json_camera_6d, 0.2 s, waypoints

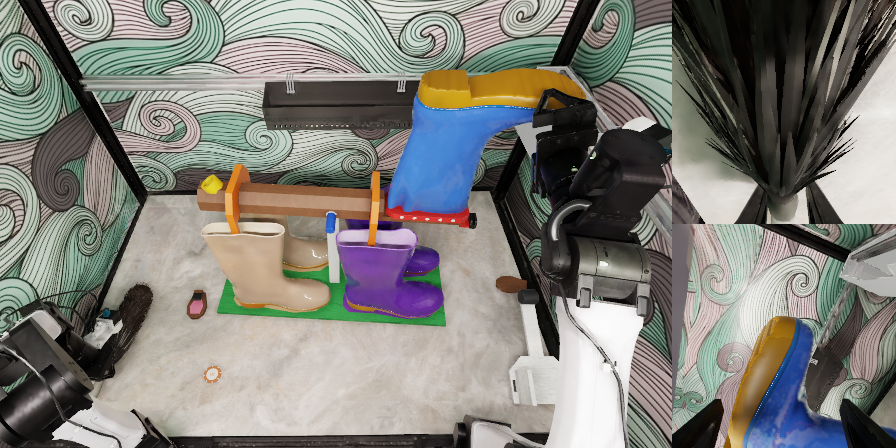R 303 -145 545, 11 -78 61, 35 61 71, 86. L -524 336 865, 2 62 78, 99 10 -10, 28. Camera 888, -1 -64 -77
{"right": {"position": [0.303, -0.145, 0.545], "rotation": [0.932, -0.132, -0.338, 0.346, 0.608, 0.715], "gripper": 0.086}, "left": {"position": [-0.524, 0.336, 0.865], "rotation": [0.135, -0.775, 0.617, 0.991, 0.096, -0.096], "gripper": 0.028}}

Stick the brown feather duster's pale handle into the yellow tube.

{"right": {"position": [0.303, -0.145, 0.545], "rotation": [0.932, -0.132, -0.338, 0.345, 0.608, 0.715], "gripper": 0.087}, "left": {"position": [-0.526, 0.333, 0.869], "rotation": [0.134, -0.790, 0.598, 0.991, 0.097, -0.094], "gripper": 0.027}}
